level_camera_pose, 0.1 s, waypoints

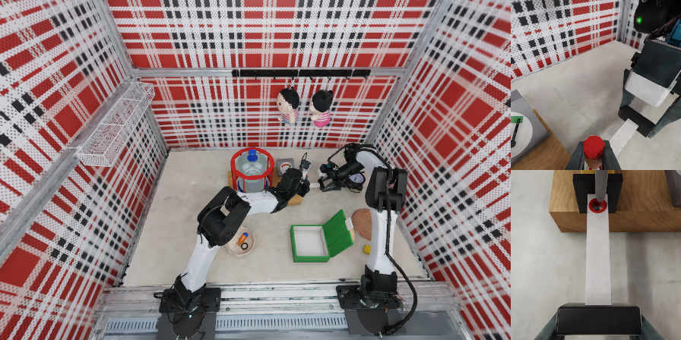R 320 775 589, -68 73 -8, -12 0 99, 52. L 218 699 574, 59 33 73, 78 0 -63, 16. Camera 837, 0 75 66, 100 -1 0
R580694397432573492488500599052 L555675393559533573578500437016

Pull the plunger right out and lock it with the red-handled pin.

R583692396430571493489499599040 L554680393559534573577500437000
